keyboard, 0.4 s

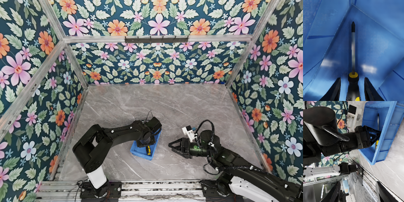R 99 715 285, -91 36 22, 36 93 0, 56. L -37 850 369, 3 98 20, 97 -7 21, 36. Camera 876, -1 78 63, 100 1 0

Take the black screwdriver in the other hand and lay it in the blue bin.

L> a2 r34 s4
